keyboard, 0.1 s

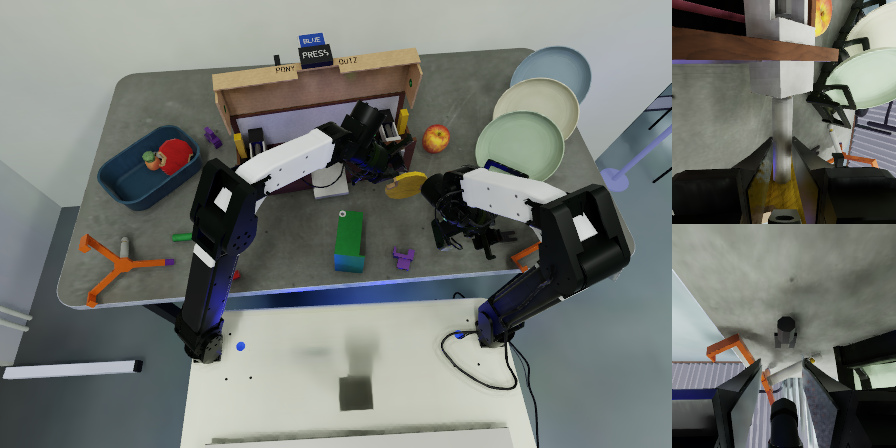R 357 760 385, 69 72 7, -9 -1 100, 33. L 143 699 510, 69 71 18, 69 -71 13, 16. Camera 819, -1 88 47, 100 1 0

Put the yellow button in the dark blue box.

L> d1 s3 x3
